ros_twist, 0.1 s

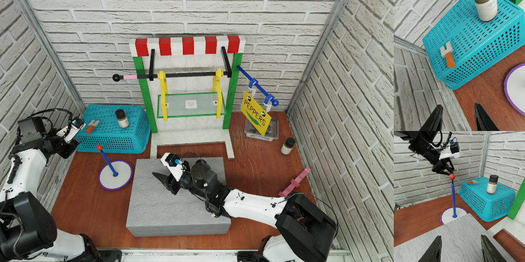R 250 66 235, 47 87 -13, 88 -47 0, 46. L 390 423 211, 72 -4 -69, -47 -76 -45, 37. Camera -115 -57 903, 62 0 -78, 0 -100 1

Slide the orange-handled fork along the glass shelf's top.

right_twist: {linear: {x: 0.000, y: 0.000, z: 0.000}, angular: {x: 0.00, y: 0.00, z: 0.00}}
right_gripper: {position: 0.047}
left_twist: {linear: {x: 0.109, y: 0.025, z: -0.021}, angular: {x: -0.46, y: 0.26, z: 0.50}}
left_gripper: {position: 0.038}
